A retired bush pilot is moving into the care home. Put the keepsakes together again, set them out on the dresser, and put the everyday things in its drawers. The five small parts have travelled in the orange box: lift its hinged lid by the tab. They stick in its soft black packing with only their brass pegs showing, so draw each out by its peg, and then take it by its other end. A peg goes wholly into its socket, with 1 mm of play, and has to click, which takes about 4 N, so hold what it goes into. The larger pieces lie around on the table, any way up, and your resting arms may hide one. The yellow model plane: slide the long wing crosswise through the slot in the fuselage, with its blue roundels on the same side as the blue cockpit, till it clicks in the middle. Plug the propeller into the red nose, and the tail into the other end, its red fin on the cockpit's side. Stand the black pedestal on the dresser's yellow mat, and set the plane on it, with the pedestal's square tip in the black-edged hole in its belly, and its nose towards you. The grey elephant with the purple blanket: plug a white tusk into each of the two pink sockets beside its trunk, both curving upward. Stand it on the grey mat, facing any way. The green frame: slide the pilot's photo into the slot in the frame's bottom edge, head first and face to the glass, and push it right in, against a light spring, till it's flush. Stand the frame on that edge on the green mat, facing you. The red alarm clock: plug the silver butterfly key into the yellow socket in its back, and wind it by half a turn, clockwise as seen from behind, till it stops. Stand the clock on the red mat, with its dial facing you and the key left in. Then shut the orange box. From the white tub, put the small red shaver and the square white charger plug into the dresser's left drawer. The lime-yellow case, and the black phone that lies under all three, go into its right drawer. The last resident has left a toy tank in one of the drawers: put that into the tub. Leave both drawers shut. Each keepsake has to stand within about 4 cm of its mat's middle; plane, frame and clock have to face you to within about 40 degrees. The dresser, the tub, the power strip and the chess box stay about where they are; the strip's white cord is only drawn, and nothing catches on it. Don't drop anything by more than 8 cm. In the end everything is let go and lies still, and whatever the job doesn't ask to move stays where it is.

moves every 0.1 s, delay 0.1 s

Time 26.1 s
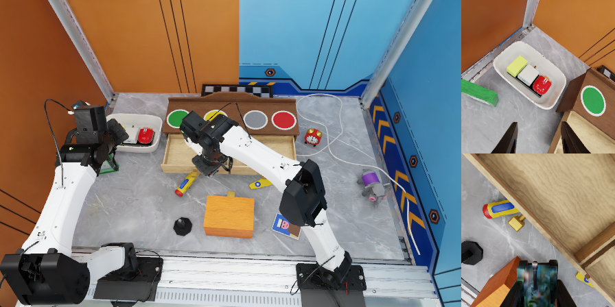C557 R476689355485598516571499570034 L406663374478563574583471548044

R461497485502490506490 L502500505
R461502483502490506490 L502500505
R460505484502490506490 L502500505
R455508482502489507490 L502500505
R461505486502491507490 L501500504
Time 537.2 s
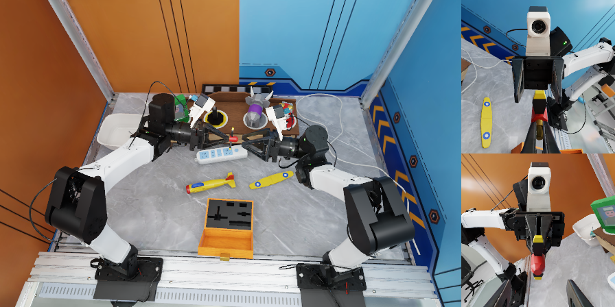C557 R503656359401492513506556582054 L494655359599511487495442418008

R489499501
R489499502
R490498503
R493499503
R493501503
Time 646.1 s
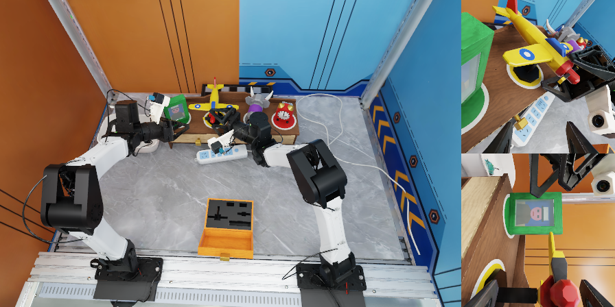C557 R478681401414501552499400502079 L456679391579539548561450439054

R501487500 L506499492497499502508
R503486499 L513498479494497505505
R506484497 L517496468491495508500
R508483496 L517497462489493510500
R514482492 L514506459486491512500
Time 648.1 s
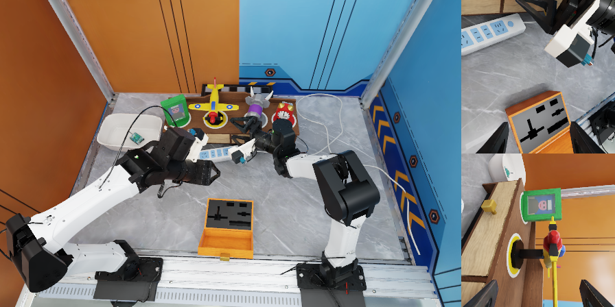C557 R496680388416511554496401514080 L481674340551579532584460464062

R529482494496508497500 L493506472493488513500
R532488493494509496500 L492509470493488514500
R537490490491510495500 L496508463492489515500
R530486493495509497500 L494510472494490514500
R530487493495509497500 L491511474494489515500
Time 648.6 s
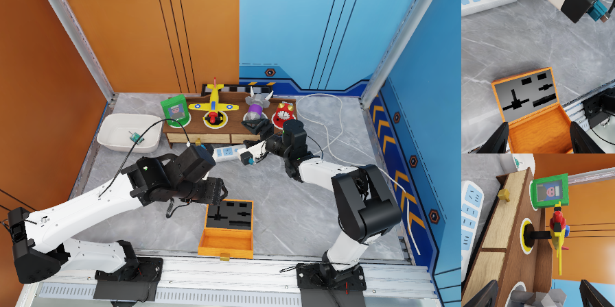C557 R506679384423522559492404526080 L485672324543586526589465470062

R532491491493510496500 L491512472495489516500
R537493489491511495500 L495510465495489516500
R531488492494509496500 L493509474497490514500
R531489491494509497500 L491509475497489514500
R532493489493510496500 L491509474497489515500
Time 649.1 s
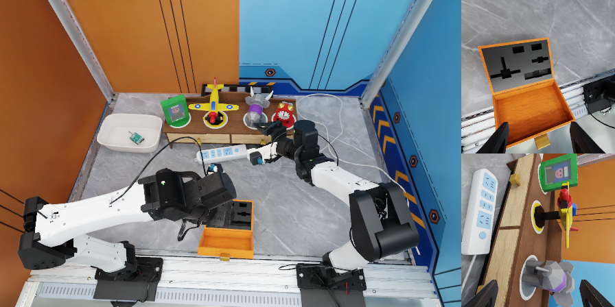C557 R516680381431533564491408538080 L489673309532592520593472477062

R537494488491512496500 L495508467497490516500
R530490490494510497500 L493508475499491514500
R531491489494510496500 L490509476500490514500
R533494487492510496500 L489508474500490515500
R538493485491512495500 L492507468500490516500
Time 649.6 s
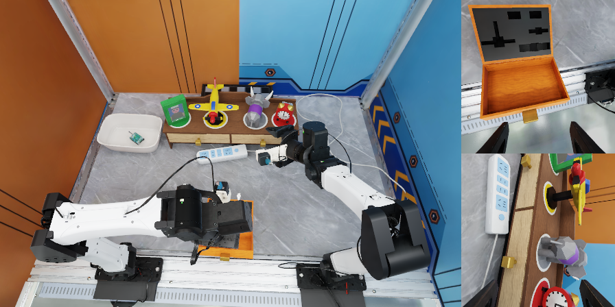C557 R525681377439544566491413549080 L492673296524596516596479483062

R530491488494509497500 L491508478501492514500
R532491485493510496500 L487515486502492515500
R536492483491512495500 L485521489502492515500
R536489484492512495500 L487521491503494515500
R538487482492512495500 L488522496503496513500
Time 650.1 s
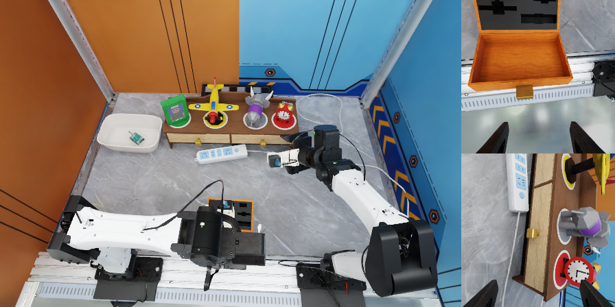C557 R538684370452559566494423564080 L493676283513598513599489490062

R540487481491513495500 L487520503503497512500
R536487482493512495500 L486517507503497510500
R537487480492512494500 L486516507504498510500
R538488478491513494500 L486515506504499510500
R535487482493512494500 L487513506504499509500
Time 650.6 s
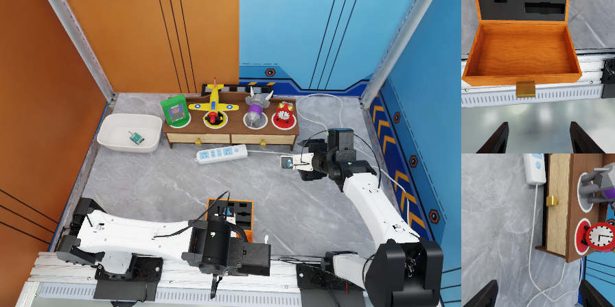C557 R551686363466571561501435576080 L493679281508599513599493492062

R533486481493511494500 L487512507504499509500
R529486481494510495500 L487512507504499509500
R529486483494509495500 L487511507504499509500
R525485484496508496500 L487511507504499508500
R517484489499505497500 L487511507504499508500
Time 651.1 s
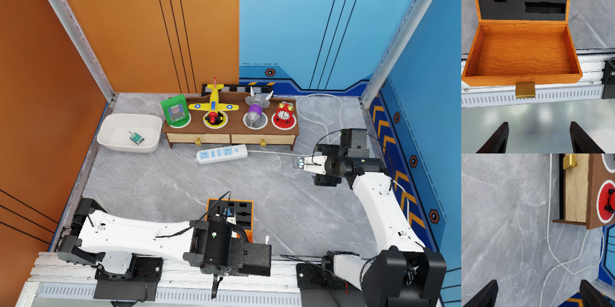C557 R562686356479581554509446584080 L493680281508599513599493492062

R514485490500504497500 L487511506504499508500
R513483492501503497500 L486511506504499508500
R513482493502503497500 L486510507504499509500
R512481494502503497500 L486510507504499509500
R511482494502503497500 L486510507504499508500
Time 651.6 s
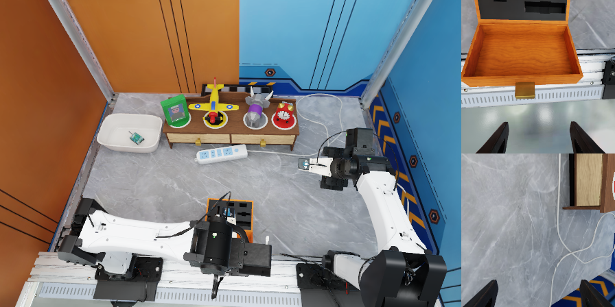C557 R566687353484585549512452587080 L493680281508599513599493492062

R512482494503503497500 L486510507504499508500
R511482495503502498500 L486510507504499508500
R509482496504501498500 L486510507504499508500
R506481498505500498500 L486509507504499508500
R504482499505500498500 L486509507504499508500
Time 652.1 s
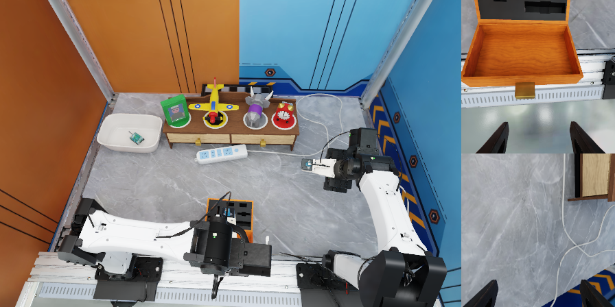C557 R569687351487588546515456588080 L493680281508599513599493492062

R504481500506500499500 L488508506504499508500
R503481501506499499500 L488507506504499507500
R503481501506499499500 L488507506504499507500
R503481501506499499500 L488506507504500507500
R503481501506499499500 L488506507504500507500
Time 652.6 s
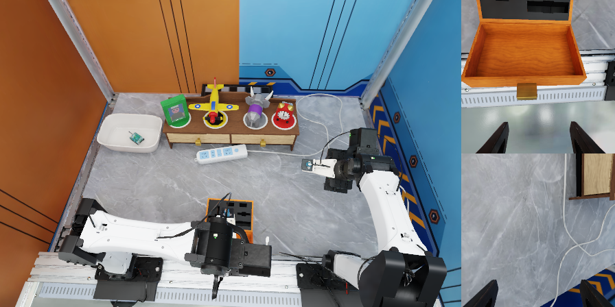C557 R569687350488588546515456589080 L493681282507599513600494493062

R503481501506499499500 L488506507504500507500
R503481501506499499500 L488506506504500507500
R503482501506499499500 L488506506504500507500
R503482501506499499500 L489506507504500507500
R502484501505499499500 L489506507504500507500
R501488500504499499500 L488506507504500507500
R501489500504499500500 L488506506504500507500
R501489500504499500500 L488506506504500507500
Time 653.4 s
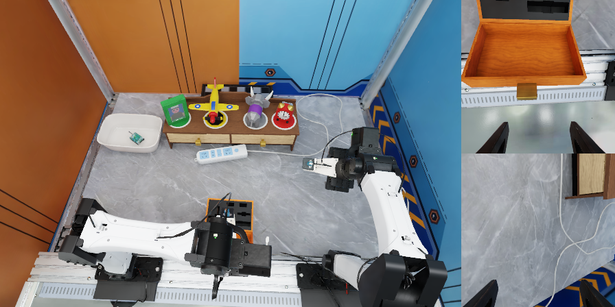C557 R570685350488587547515454588080 L493681282507599513600494493062

R501489500504499500500 L489506506504500507500
R500489500504499500500 L488506507504500507500
R500489500504499500500 L488506507504500507500
R500489500504499500500 L488506507504500507500
R500489500504499500500 L488506506504500507500
R500489500504499500500 L489506507504500507500
R500490500503499500500 L490506506503500507500
R500493501 L491505506503500506500
R499497501 L492505505503500505500
L492504505503500505500
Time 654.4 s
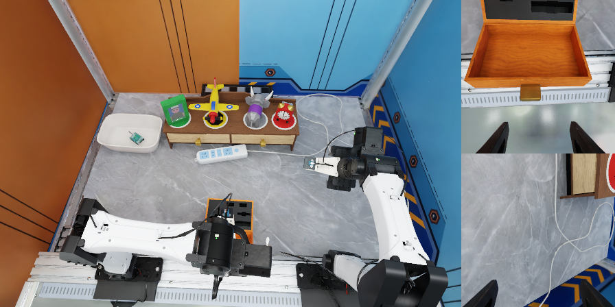C557 R570683351489586550514451586080 L492681282505599514600496493062

L492504506503500505500
L492504505503500505500
L492506506503500505500
L492509506503500505500
L492517507503500505500
L493521508503500505500
L496521509503500503500
L498517509
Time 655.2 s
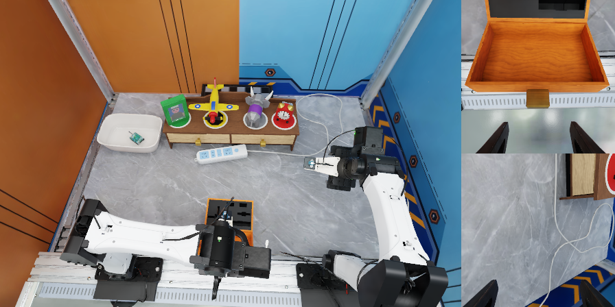C557 R570682351488586550514451586080 L490686282501599514600500493062

L500515509
L500512509
L500510509
L499510508
L498508508
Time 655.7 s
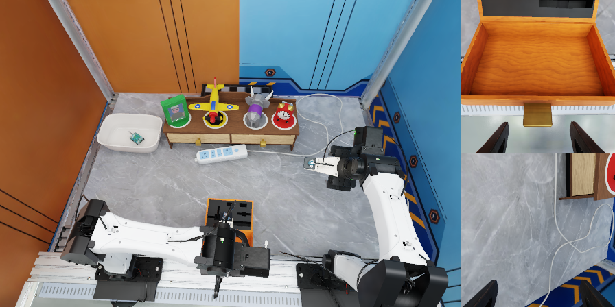C557 R570682351488586550514451586080 L490691283501599514600500493062

L497507508
L497506508
L497505507
L497503507
L497501507
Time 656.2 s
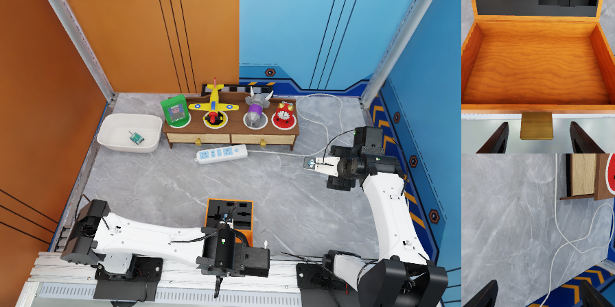C557 R570682351488586550514452586080 L491694283501599514600500493062

L496501507502500502500
L495501507502500502500
L495501507503500502500
L495501506503500502500
L495501506503500502500
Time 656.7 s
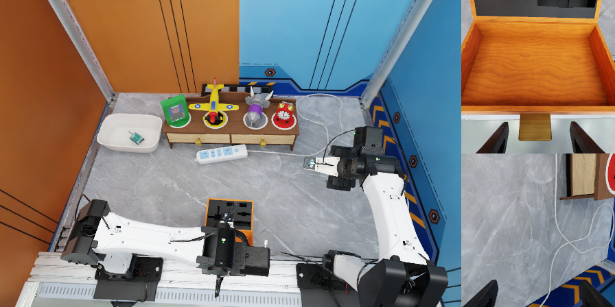C557 R570682351488586550514452586080 L491694284501599514600499493062

L495501506503500502500
L495501506502500502500
L495501506503500502500
L496501505502500502500
L496501505502500502500
L496501505
L496501505
L496501505
L496501504
L496501503
L496501502
L496501501
L496501501
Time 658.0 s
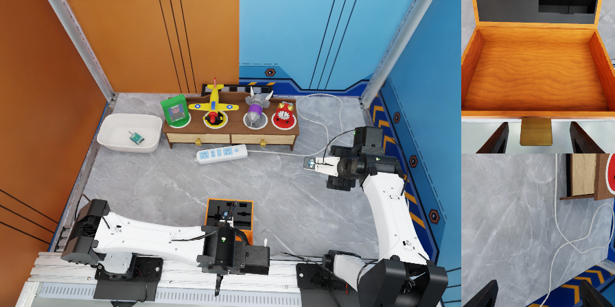C557 R570682351488586550514452586080 L491694285501599516600500494062

L497500501
L497500500
L497500500
L497500500
L497500500501500501495
L497500501501500501495
L498500500500500501495
L498500500500500501495
L497500500500500501495
L498500500500500501495
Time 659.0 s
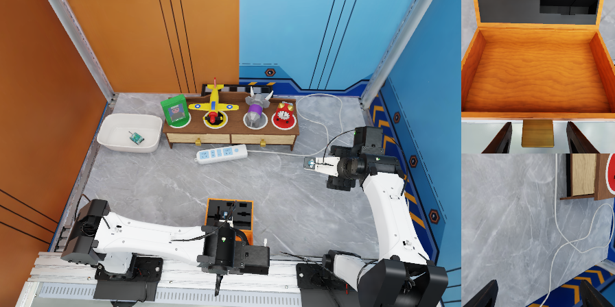C557 R570682351488586550514452586080 L490694285501599516600500493055

L498500500500500501495
L498500500500500501495
L498500500500500501495
L498500500500500501495
L498500500500500501495
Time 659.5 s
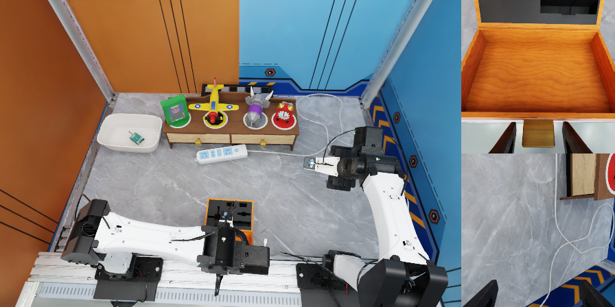C557 R570682351488586550514452586080 L490694285500599516600501493046

L498500500500500501495
L499500500500500501495
L499500500500500500495
L500500500500500500495
L500500500500500500495
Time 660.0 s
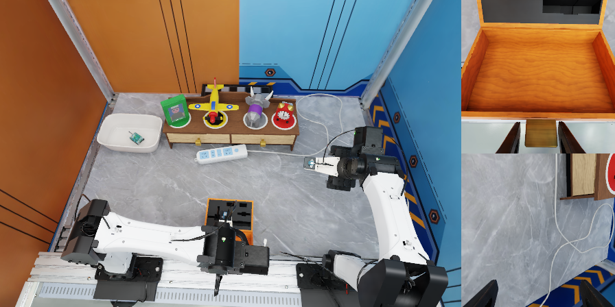C557 R570682351488586550514452586080 L490694285500599516600501493037

L501500500500500500495
L501500500500500500495
L501500500500500500495
L501500500500500500495
L501500500500500500495
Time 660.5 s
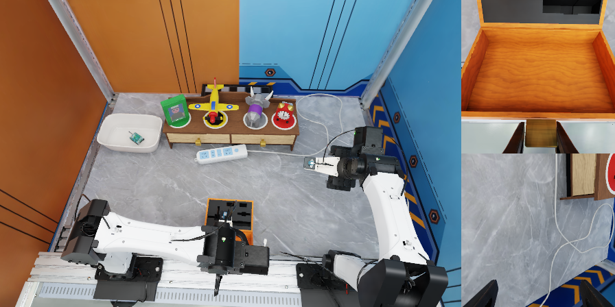C557 R570682351488586550514452586080 L490694285500599516600501493029

L500500500500500500495
L499500500500500500495
L499500500500500500495
L499500500500500500495
L499500500500500500508
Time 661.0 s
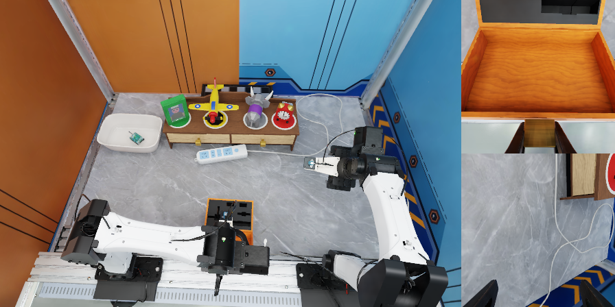C557 R570682351488586550514452586080 L490694285500599516600501493027

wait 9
L499498502
L500496503
L500488510499500501500
L500480516498500501500
L500473525497500501500
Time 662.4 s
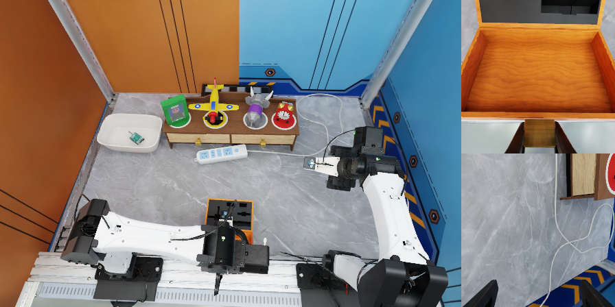C557 R570682351488586550514452586080 L490693285500599514600501493027

L501470531498500501500
L501472536499500501500
L501475537499501501500
L501482537499502502500
L501486537498503502500
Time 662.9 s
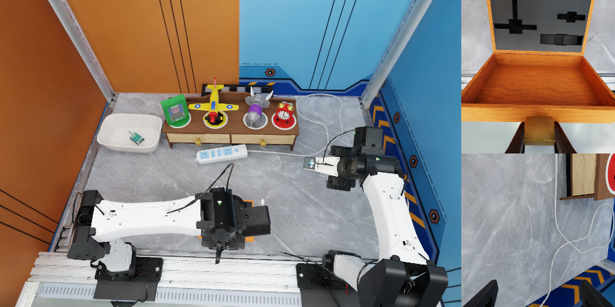C557 R570682351488586550514452586080 L491684297501600509600500495027

L502490538498503502500
L502494537497502501500
L502498538497502501500
L503502539497502501500
L503507540497502502500
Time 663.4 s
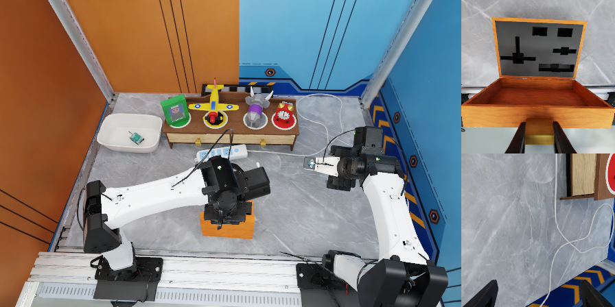C557 R570682351488586550514452586080 L492681309500600504600500495027

L503511540498502502500
L502517539498502502500
L502520536497502502500
L502524533496502502500
L502527530495502502500
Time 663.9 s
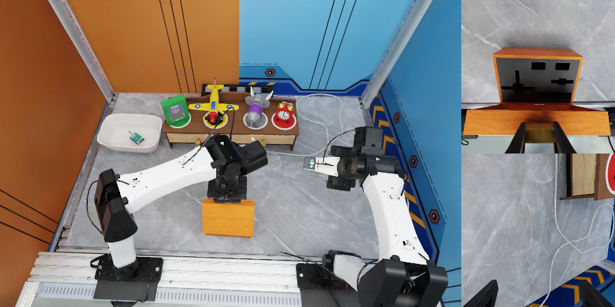C557 R570682351488586550514452586080 L493685325500600500600500495027

L502530525495502501500
L502532522495502501500
L502523514496502501500
L501524510495502501500
L501523507495501501500
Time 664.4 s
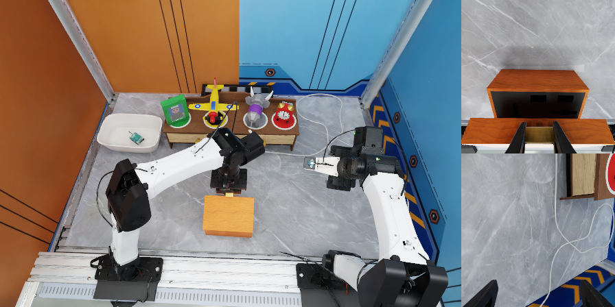C557 R570682351488586550514452586080 L493694335499600496600500494027

L501525507495501501500
L501521504496501501500
L501520502496501501500
L501517500496501501500
L501517499495501501500
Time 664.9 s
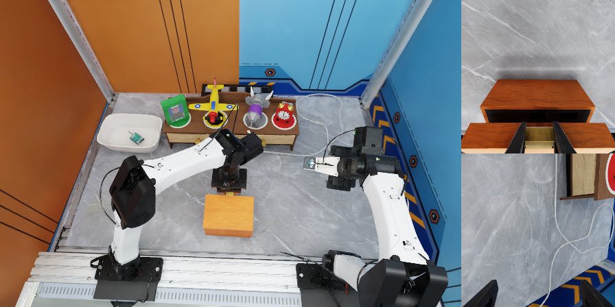C557 R570682351488586550514452586080 L494700337500600495600500494027

L501518499495501502500
L501518498495501502500
L501517498495501501500
L501515497495500501500
L501515497495500501500
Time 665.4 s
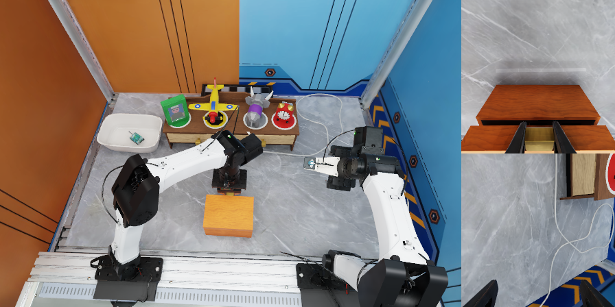C557 R570682351488586550514452586080 L494703338499600494600500493027

L501514496495500502500
L501512496495500501500
L501511496495500501500
L501510495496499501500
L501510495496499501500
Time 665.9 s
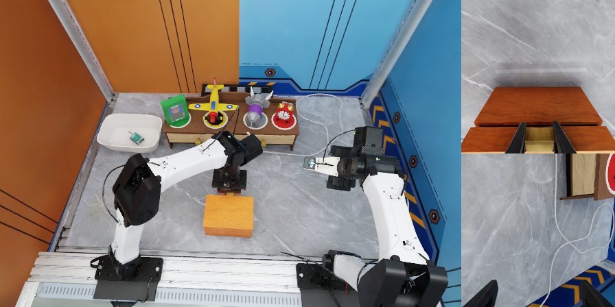C557 R570682351488586550514452586080 L494705339499600494600500492027

L501509495495499501500
L501508495495499501500
L501508495495499502500
L501508495495499502500
L500508495495499502500
L501507495496499501500
L501507495496499501500
L501507495496499501500
L500507495495499501500
L500507495496499501500
L500507495496499502500
L500507495496499502500
L500507495496499502500
L500506495496499501500
L500506495496499501500
L500506495496499501500
L500506495496499501500
L500506495496499501500
L500506495496499501500
L500505495496499502500
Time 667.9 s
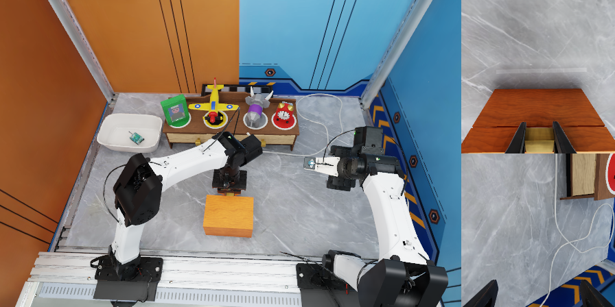C557 R570682351488586550514452586080 L494706339499600493600500492027

L500504495497499501500
L500503495497500501500
L500503495497500501500
L500503495497499501530
L500504495497500501530
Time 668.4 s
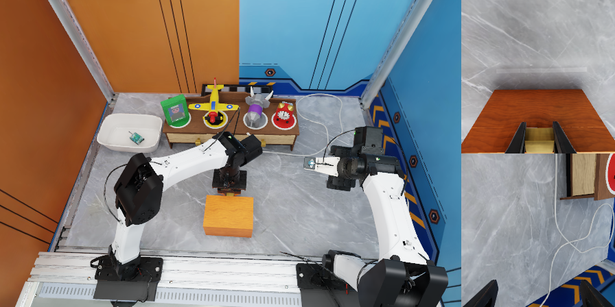C557 R570682351488586550514452586080 L494706339499600493600501492027

L500503495498500501518
L500500495
L500500495
L500500496
L500500496
L500500496
L500499496
L500498496
L500488497
L500477498
L494465500499497500500
L490456504501495498500
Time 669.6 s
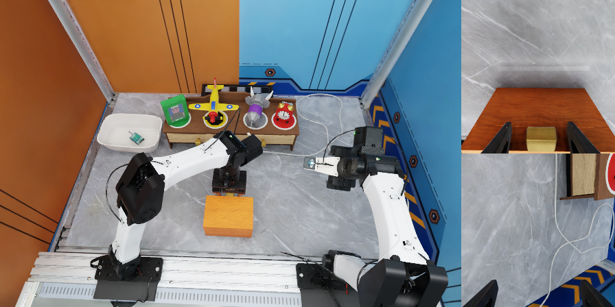C557 R570682351488586550514452586080 L493705338496599490600503493056

L479460510505491496500
L470461515509488494500
L465462517512486492500
L463467517514486492500
L464474520515486492500
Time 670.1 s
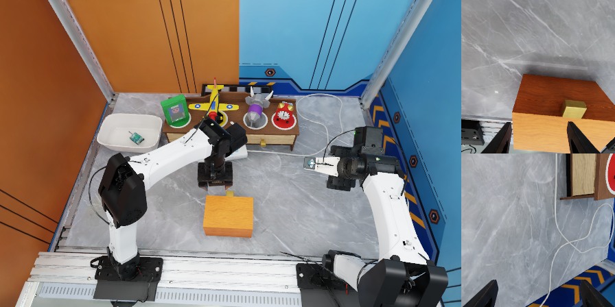C557 R570682351488586550514452586080 L481695339497599489600503506056

L465479523517485493500
L480482523516490493500
L479482525517490493500
L476483526518489493500
L466483527518486493500
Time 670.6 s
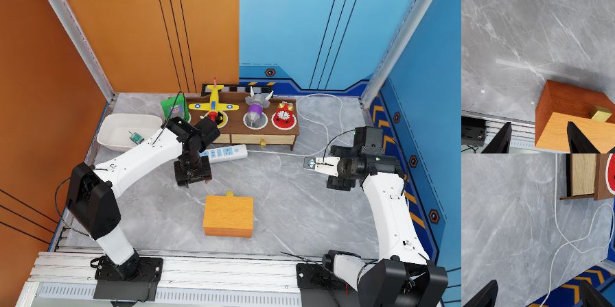C557 R570682351488586550514452586080 L466692342502600495597500523056

L476482526517489494500
L477481526518490495500
L474483525519489495500
L465484524520487495500
L460481526522485496500
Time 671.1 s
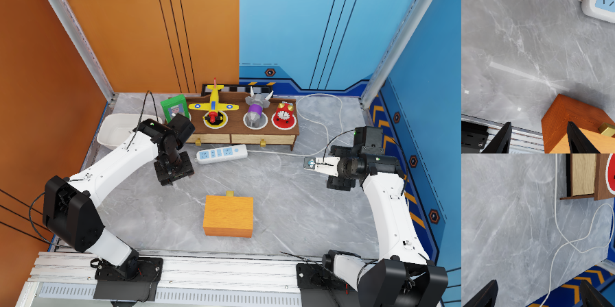C557 R570682351488586550514452586080 L453691345505600504592494539056

L461479527523485496500
L464480527522487497500
L462481526522486497500
L461481526523486498500
L465480525522488499500
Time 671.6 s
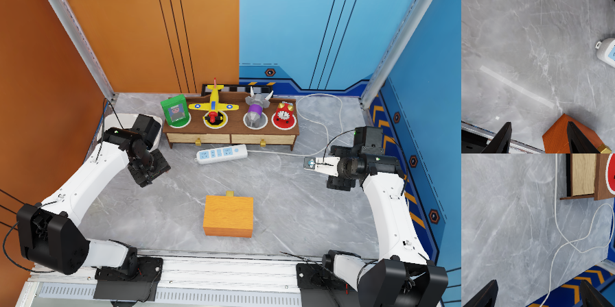C557 R570682351488586550514452586080 L436690348506598517580485558056

L464479525523488499500
L465479526522489500500
L465480524522489500500
L477479524520494501500
L482479523519496501500
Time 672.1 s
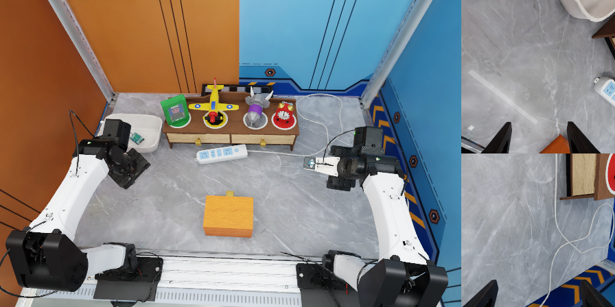C557 R570682351488586550514452586080 L422689350503596528568477570056

L484479523518497501500
L483480521517496501500
L484479520517497502500
L487479520516498502500
L488479520516498502500
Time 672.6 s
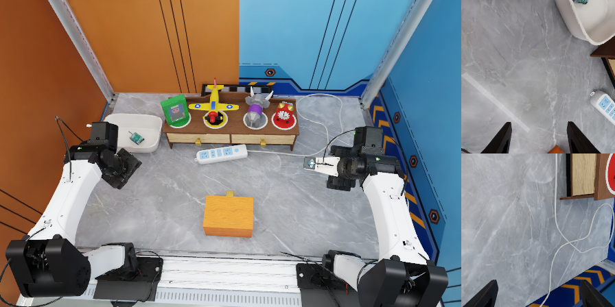C557 R570682351488586550514452586080 L416689351501594534561473574056

L488479520516498502500
L491480519515499503500
L491479519515500503500
L491479519515500503500
L491479519515500503500
